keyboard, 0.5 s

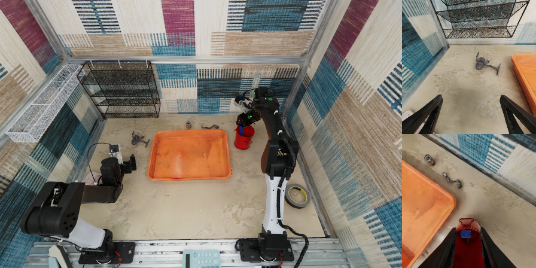R 199 729 672, -34 85 41, 81 4 59, 42. L -393 781 490, -19 38 90, 98 11 16, 99. Camera 869, -1 78 63, 100 1 0

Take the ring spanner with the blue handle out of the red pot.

R> r1 x1
